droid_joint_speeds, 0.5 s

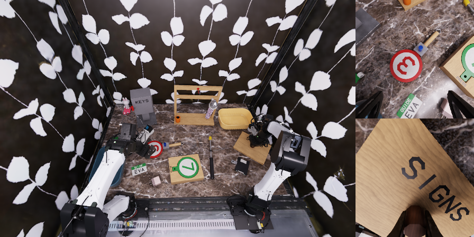R joints -21 108 74 -50 -1 -28, 341 -434 42, 10 -3 -99, 11 -99 4, 25. L joints -7 61 53 -48 15 23, 267 224 170, 47 -33 -82, -57 -82 0, 94. Camera -131 74 873, 64 -2 -77, -1 -100 1

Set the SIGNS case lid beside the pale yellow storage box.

[0.00, 0.01, 0.01, -0.02, 0.00, 0.00, 0.87, 0.00, 0.00, 0.00, 0.00, 0.00, 0.00, 0.00]
